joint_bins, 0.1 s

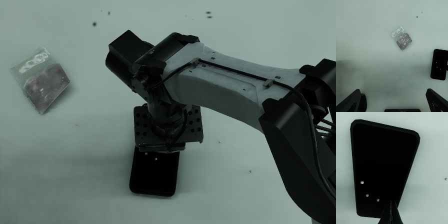R joints 40 110 77 -57 0 40, 264 -4 42, -1 0 -100, 1 -100 0, 2. L joints 13 76 97 -85 5 12, 267 273 306, 45 1 -89, -1 -100 -2, 95. Camera -83 17 823, 47 -3 -88, -6 -100 0

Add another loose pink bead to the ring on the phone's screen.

128 128 128 128 128 128 0 128 128 128 128 128 128 255
